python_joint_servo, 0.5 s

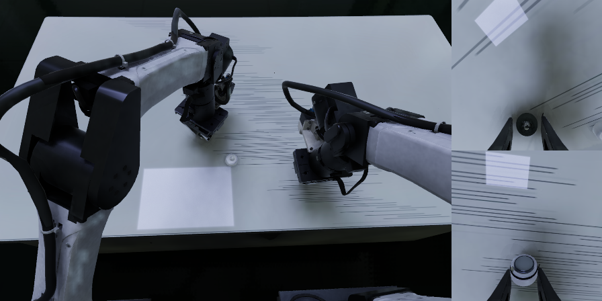R joints 6 89 47 -38 1 0, 280 -202 36, 19 1 -98, 10 -100 0, 26. L joints -27 135 109 -64 1 9, 403 28 17, -1 1 -100, -58 -81 0, 29. Camera 64 0 561, 47 -4 -88, -5 -100 3
right.servo_j([0.105, 1.547, 0.821, -0.662, 0.012, 0.008])
right.gripper.move(0.026)
left.servo_j([-0.465, 2.364, 1.900, -1.124, 0.009, 0.156])
left.gripper.move(0.029)

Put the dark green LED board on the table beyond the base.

right.servo_j([0.103, 1.875, 1.173, -1.006, 0.009, 0.005])
right.gripper.move(0.000)
left.servo_j([-0.465, 2.360, 1.899, -1.127, 0.009, 0.156])
left.gripper.move(0.038)
